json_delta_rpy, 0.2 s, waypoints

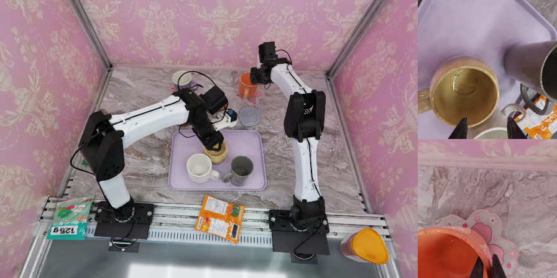R 601 -188 90, 57 4 -82, 6 -100 -1, 9. L 222 -2 143, -5 -34 -94, -81 -54 24, 39. Camera -151 -1 841, 49 3 -87, 5 -100 0

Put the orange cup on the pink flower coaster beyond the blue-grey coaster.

{"right": {"position": {"x": 2.3, "y": -10.4, "z": -1.3}, "rotation": {"roll": -0.8, "pitch": -0.3, "yaw": -1.3}, "grip": 0.00}, "left": {"position": {"x": -16.8, "y": -6.5, "z": -11.7}, "rotation": {"roll": -0.6, "pitch": 2.3, "yaw": -3.4}, "grip": 0.42}}
